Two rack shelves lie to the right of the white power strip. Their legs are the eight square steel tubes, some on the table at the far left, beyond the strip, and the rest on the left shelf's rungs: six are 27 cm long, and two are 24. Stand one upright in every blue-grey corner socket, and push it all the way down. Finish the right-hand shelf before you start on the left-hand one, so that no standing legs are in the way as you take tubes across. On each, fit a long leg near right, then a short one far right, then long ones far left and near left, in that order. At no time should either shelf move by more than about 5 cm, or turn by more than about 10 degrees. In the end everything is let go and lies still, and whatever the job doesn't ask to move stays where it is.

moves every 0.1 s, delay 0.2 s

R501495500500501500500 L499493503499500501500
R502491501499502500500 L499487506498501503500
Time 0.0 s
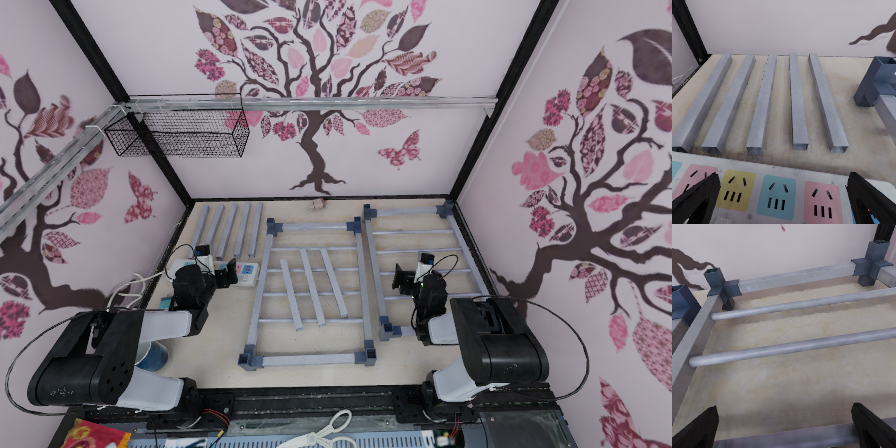C551 R558686355498534594599511498094 L401682357493538592600500508094

R500484502498502500500 L491473520496500504500
R497477505497502499500 L484456534496499506500
R484469510495499499500 L467453545492497506490
R473467510492496500500 L455462545486496506490
R458471505487492501494 L447483541479496504478
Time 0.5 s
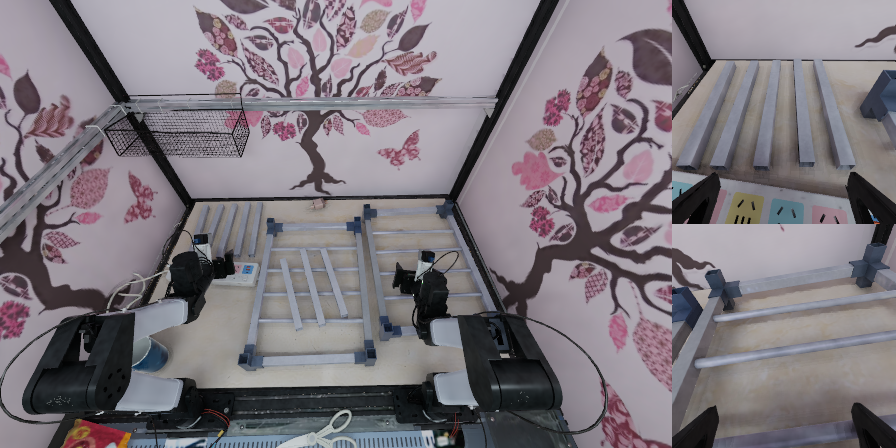C551 R556680356499536593599510498094 L397671367489540591599505510090

R450478499481490501494 L448504537473498502483
R442486490476487501488 L453517530471500499475
R438489484473486500491 L457518527472502497483
R436488475471486499488 L462519520474503495482
R434485469470486498492 L466522515476504494490
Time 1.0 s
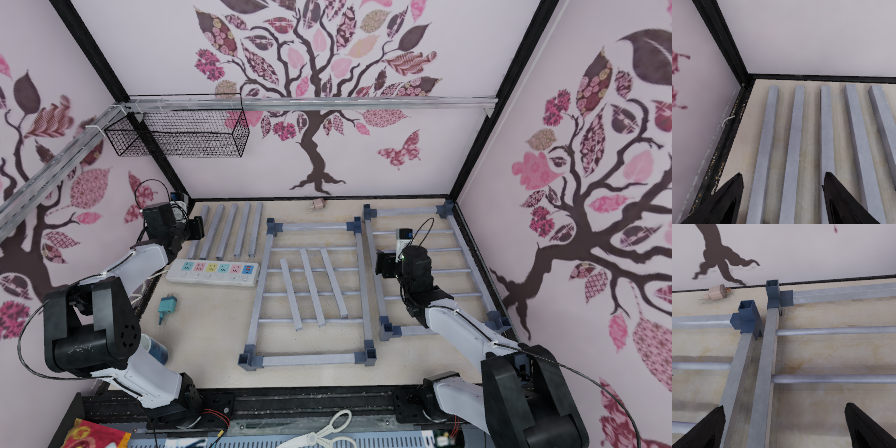C551 R533667358481550584598512515080 L372663386479558578598512518052

R432488461467486496488 L478533504476505492494
R432493454465486493491 L488542496476505490500
R432497445463486491489 L499542489480505491500
R433498440462486489494 L505537488485505492500
R441510437460490486500 L506522490491504494500
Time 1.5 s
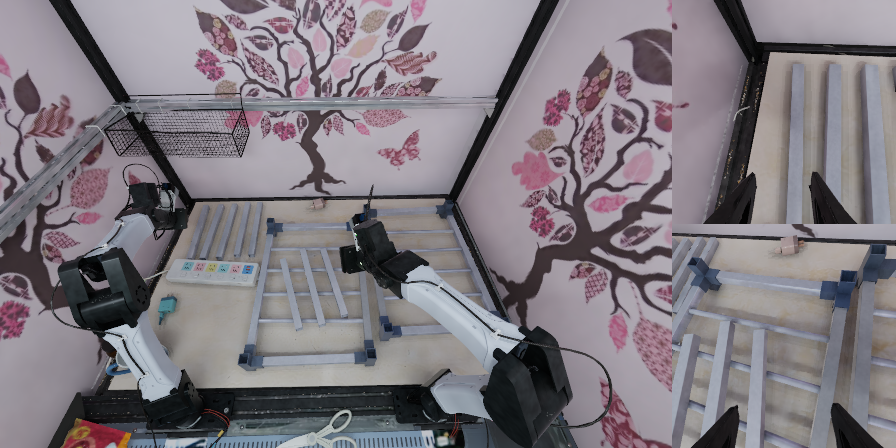C551 R501656346466575557593516534062 L359674392484578561599509515042

R449522435457494483500 L504509496496503496500
R473545445458500479500 L502501499498502497500
R493560456459505475500 L502499501499502498500
R511556469468507477500 L501499501500502498500
R516544480477507482500 L501499501
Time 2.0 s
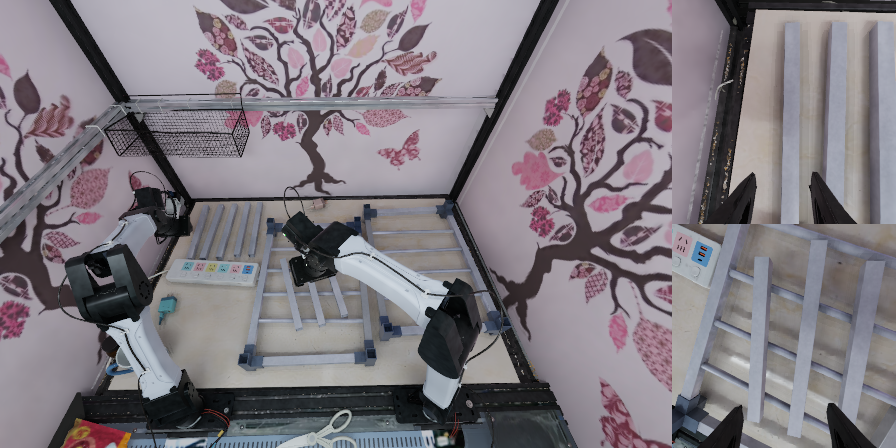C551 R476666329478597514591515539060 L361679389488583555599507512042

R514520485486505490500
R509503491492503495500
R506498494495503497500
R505498495496502498500
R505499495496502498500
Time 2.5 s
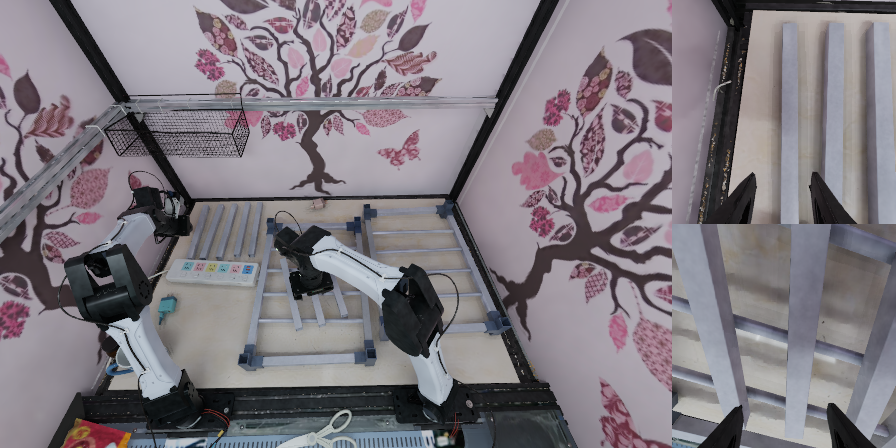C551 R479677325493600498594508532060 L361679389490583555599505511042

R505499495496501498500
R504499496497501498500
R503500498
R502501498
hold
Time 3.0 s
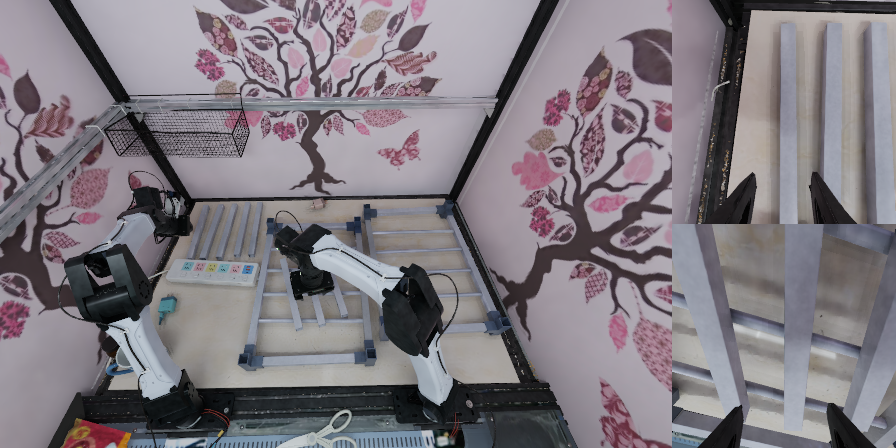C551 R480676324494600496595507531060 L361679389490583555599505511042

hold
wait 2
R502511501497500497500 L500509500498500499500
R505522501495500495500 L499518500497500498500
R505530501493500493500 L500533499494500496500
R505532499493500492500 L500543496492500495500
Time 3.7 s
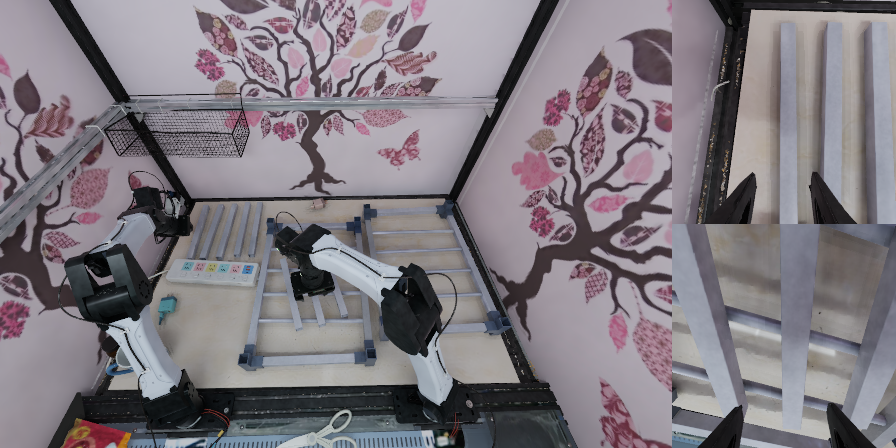C551 R481679324497600493595505530060 L361681389490583554599505511042

R504527497495499494500 L501545495491500495500
R502521497496499495500 L502542494492500496500
R501511498498499498500 L502533495493500497500
R501506499 L502526496495500497500
R500499499500499500460 L502515497497500498500
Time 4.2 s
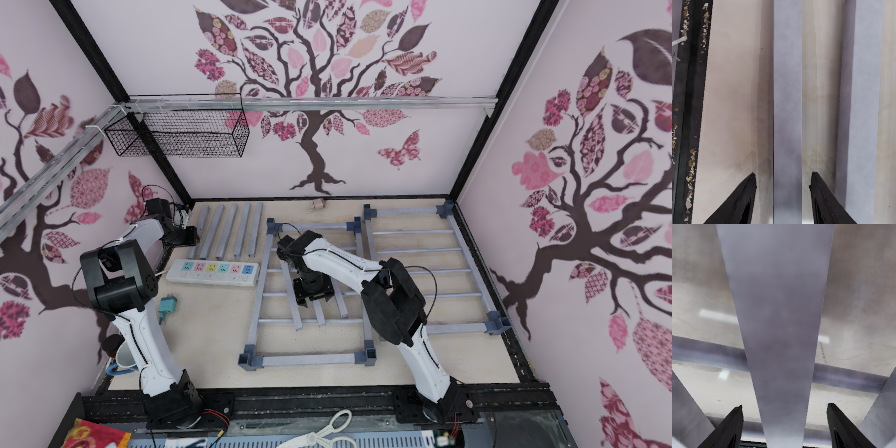C551 R482690324505599486596499529060 L361699387495590544599500511042

R499495500501499501460 L502509497
R499495500501499501460 L502505497499500499460
R499495500501499501478 L502500498499500499460
R499495500501498501481 L502501498499500499480
R499495500501498501481 L502501498499500499481
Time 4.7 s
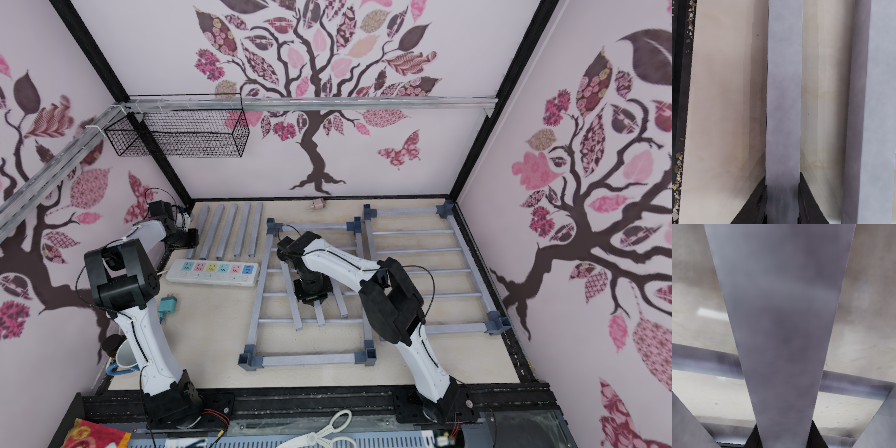C551 R482690324505599486596499529020 L361700388495590544599500510020

R500495500501499501481 L502501498499500499481
R499495500 L502501498499500499481
R500496500 L502501498
R500496500 L502501498
R500496500 L502501498
R500496500 L502501498
R500496500 L501501498
R500496500 L501501498
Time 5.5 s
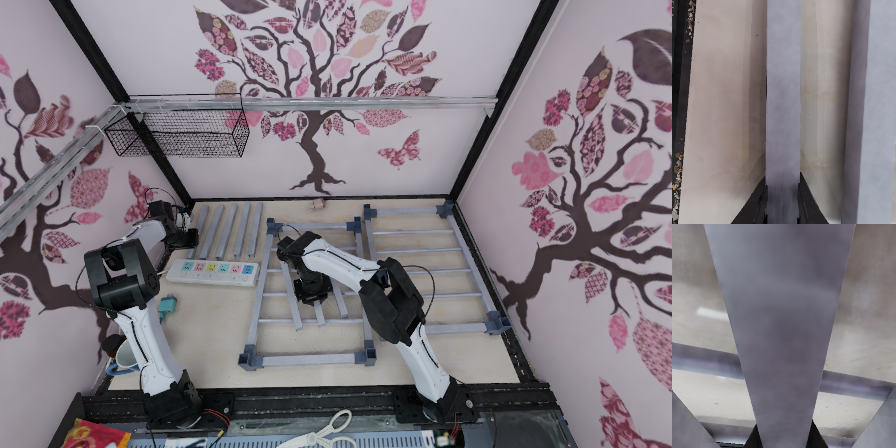C551 R482690324505599486596499530020 L361700388496590544599500510020

R500497500 L501501498
L501501498
L501501498
L501501498
L501501498
R500485502503502502490 L501501498
R498468505506504504490 L500501498
R510446508513509506490 L500501498
R522430511518514507490 L500501498
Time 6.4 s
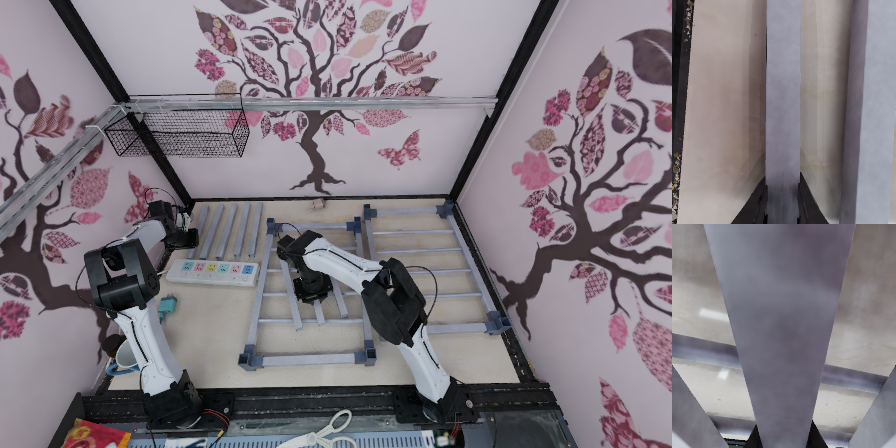C551 R482686324503599488596501529020 L361700387496590544599499510020

R549433516522519502490 L500501498
R573447521522523496490
R591472525520526488490
R596488527519526484490
R598496527520527481490
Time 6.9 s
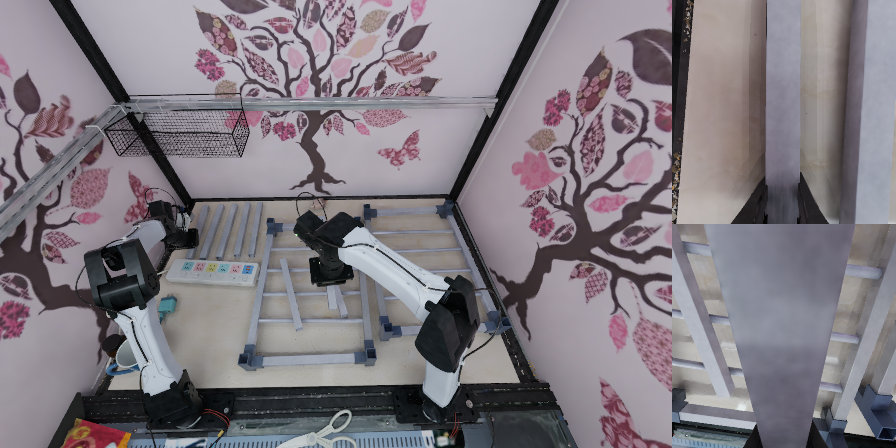C551 R500659328495599514599503510020 L361700387496590544599499510020

R597496528523527481490
R597494529526528480490
R597492530528529480490
R599490528530532478490
R600489527531534477490
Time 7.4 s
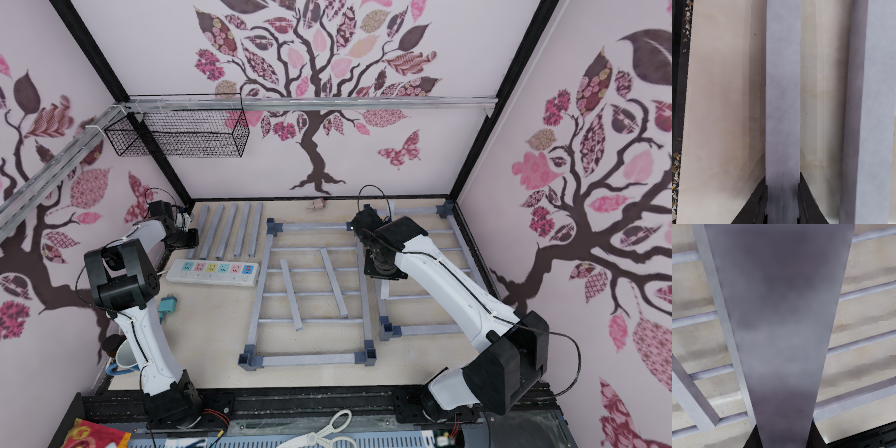C551 R539657334524591533595484474020 L361700387496590544599499510020

R601487523533537475490
R602484519534539475490
R600485510532540474490
R597485502530540474490
R582490494524536477490
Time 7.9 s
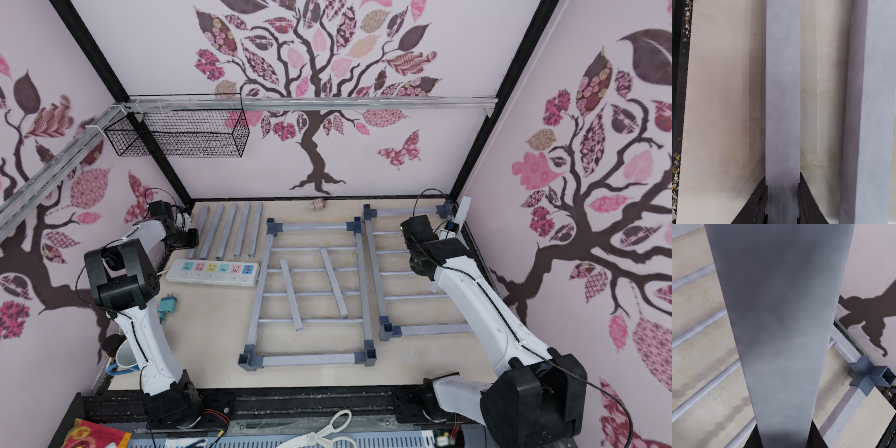C551 R579656337562569538568477430020 L362700387496590544599499510020

R568494490520531480490
R546498492514522485490
R531504495509515489490
R518502500507510492490
R511501503505507493490
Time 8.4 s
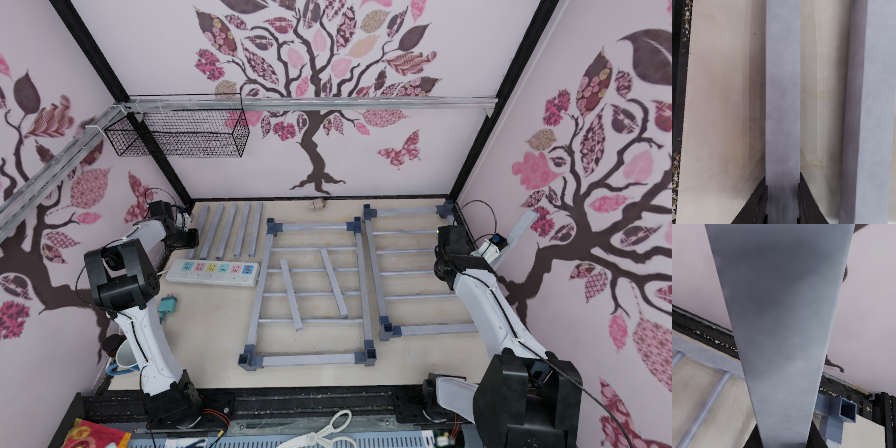C551 R602658332583551523537480409020 L362700387496590543599499510020

R508499504504506494490
R507501503503505494490
R507501503503505495490
R507501502503505495490
R506501502502504496490
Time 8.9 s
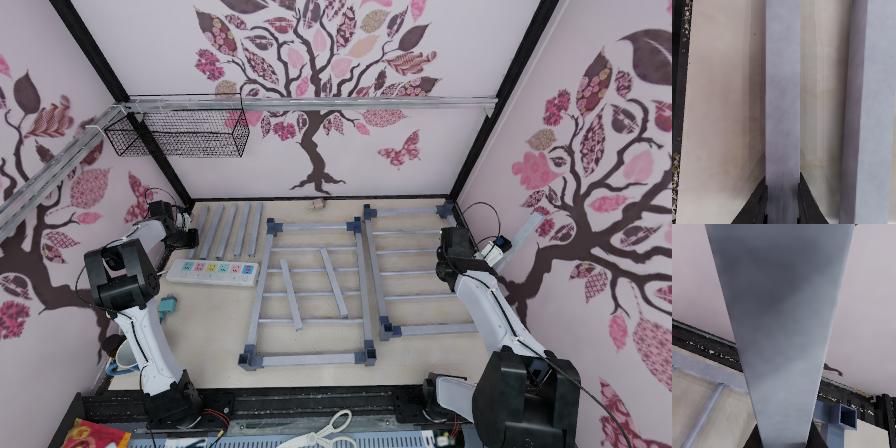C551 R604657333584549522534482408020 L362700387496590543599499510020

R504500500502503497490
R502499500501502498490
hold
hold
hold
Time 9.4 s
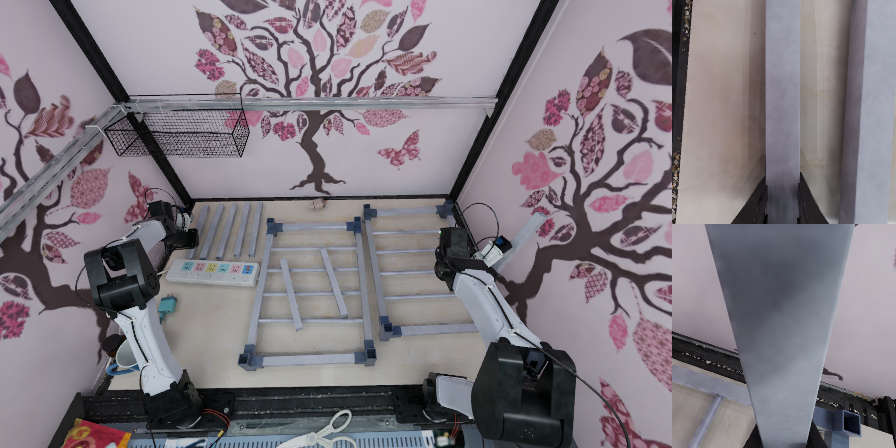C551 R605658333587545520530483406020 L362700387496590543599499510020

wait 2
R508496488499503497490
R516491477499506493490
R524489461500510491490
R527484452503511489490
R526486453504511490490
R523492457503510491490
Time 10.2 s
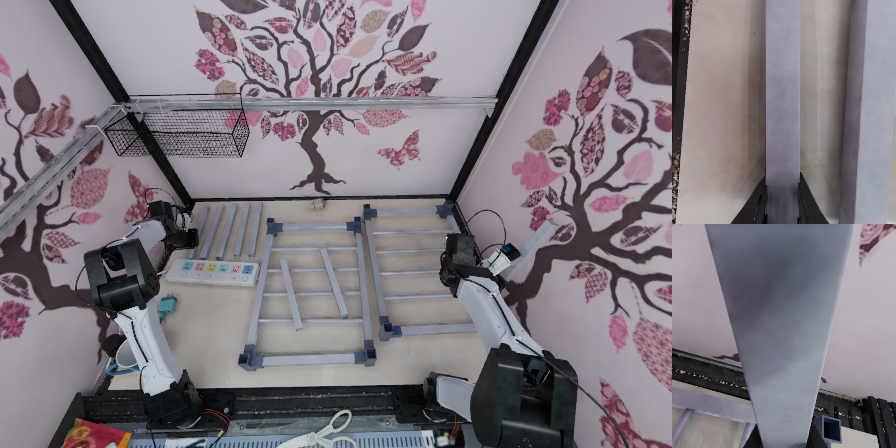C551 R612657323591540510519481404020 L362700387496590543599499510020

R516496470503507493490
R511498480504505495490
R506501492504502496490
R504504499503500497490
R501509502
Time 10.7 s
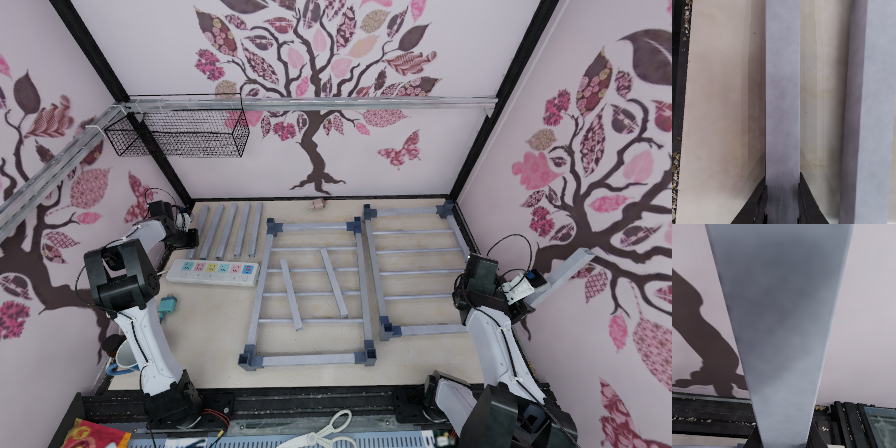C551 R619658309595532500506483402020 L362700387496590543599499510020

R501510503
R501510503
R501510503
R501508502500499500490
R500507502499499501490
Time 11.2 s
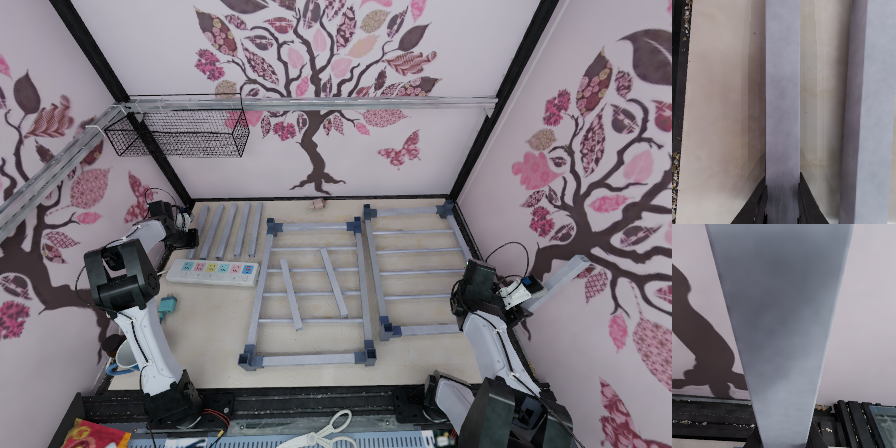C551 R619663309595531500506483402020 L362700387496590543599499510020

R500506505
R500506508498499501490
R500507512498498502490
R500507515498497503490
R499507513498497504490
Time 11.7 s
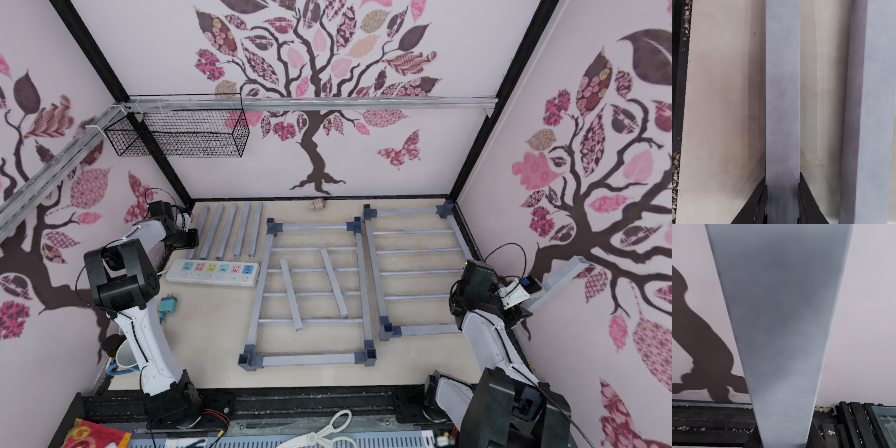C551 R620663310596529498503483401020 L362700387496590543599499510020

R499507511500496504490
R498507509501496505490
R498507509501496505490
R498507509501495505490
R498507509501495505490
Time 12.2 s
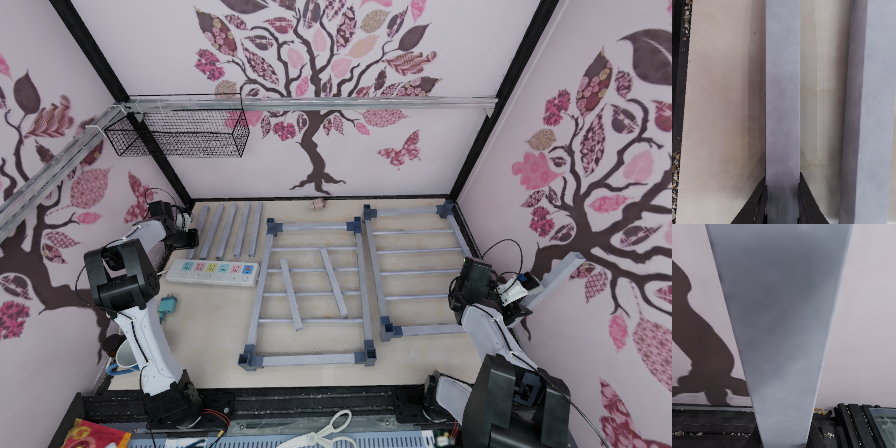C551 R620663310596528496501481402020 L362700387496590543599499510020

R498506509501495505490
R498506508501496504490
R498506506501496504490
R499503503
R499501503
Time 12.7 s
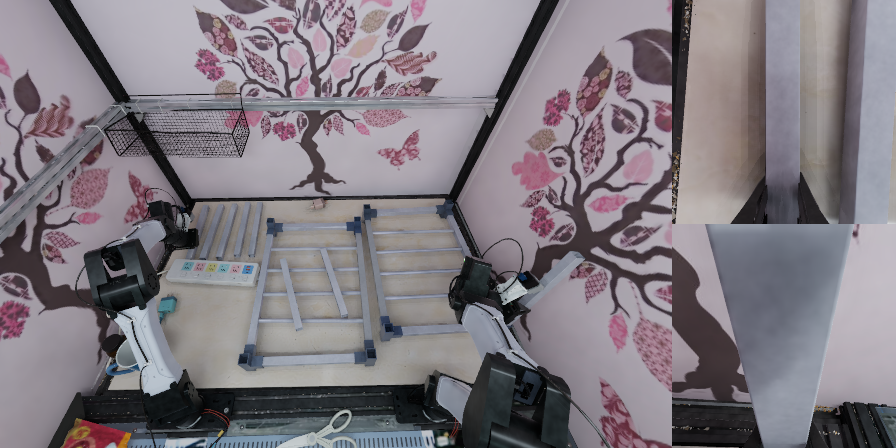C551 R620664312595531498504481402020 L362700387496590543599499510020

R499500502
R499500502
R499499502
R499499502
R499499502
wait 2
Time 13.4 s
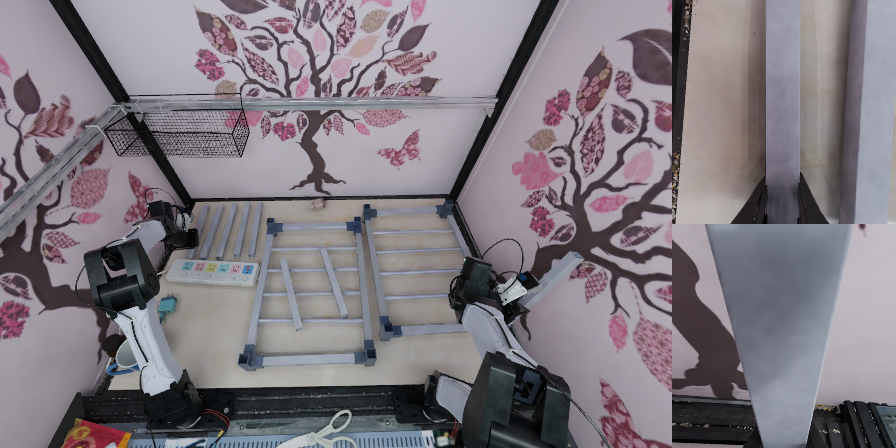C551 R620665312595532499505481402020 L362700387496590543599499510020

hold
hold
R503500501
R506501501
R508502501
